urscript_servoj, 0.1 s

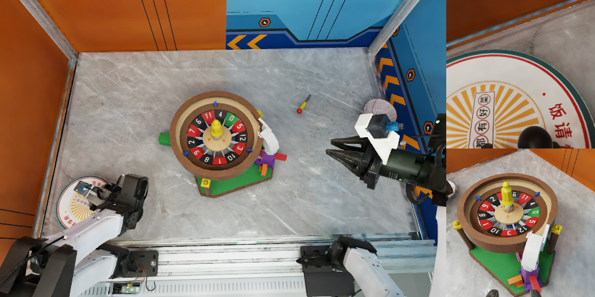R joints -15 60 75 -75 -59 -54, 221 -215 336, 48 76 -45, 84 -54 -2, 20. L joints -16 76 12 -10 -60 -69, 196 402 35, 37 80 -48, 90 -44 -5, 37. Camera 33 21 837, 36 -1 -93, -3 -100 0
servoj([-0.2669, 1.0505, 1.3131, -1.3152, -1.0282, -0.9426]) # right
rq_move(200) # right
servoj([-0.2815, 1.3306, 0.2142, -0.1727, -1.0458, -1.1968]) # left
rq_move(154) # left

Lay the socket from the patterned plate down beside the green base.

rq_move(199) # right
servoj([-0.2795, 1.3265, 0.2119, -0.1125, -1.0096, -1.1751]) # left
rq_move(157) # left
